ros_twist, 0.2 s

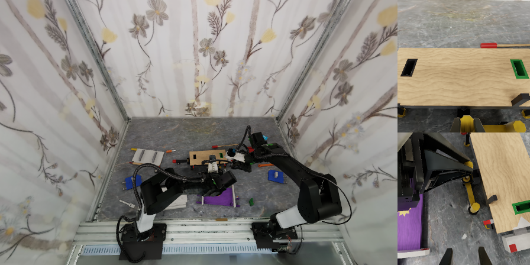R 283 -133 126, 9 61 -79, 99 -14 1, 24. L 298 -16 80, 87 6 -50, 7 -100 0, 13. Camera -127 63 893, 64 -2 -77, -1 -100 1

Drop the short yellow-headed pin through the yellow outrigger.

right_twist: {linear: {x: 0.000, y: 0.000, z: 0.000}, angular: {x: 0.00, y: 0.00, z: 0.00}}
right_gripper: {position: 0.024}
left_twist: {linear: {x: 0.000, y: 0.000, z: 0.000}, angular: {x: -0.01, y: -0.01, z: 0.00}}
left_gripper: {position: 0.000}
